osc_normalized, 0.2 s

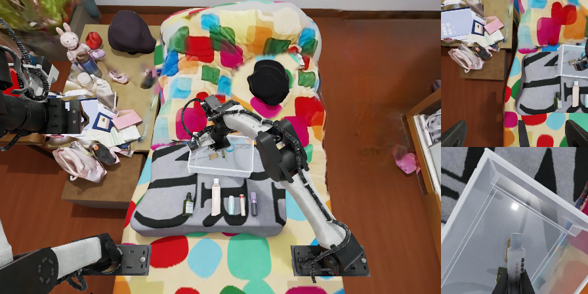R 403 39 93, -8 29 -96, 89 44 6, 11. L 273 357 493, 48 0 -88, 1 -100 1, 94. Camera -32 7 964, 45 0 -89, 0 -100 1

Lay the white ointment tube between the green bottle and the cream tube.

[-0.003, -0.002, 0.001, -0.004, 0.006, 0.000, 0.86, 0.000, 0.000, 0.000, 0.000, 0.000, 0.000, -1.00]
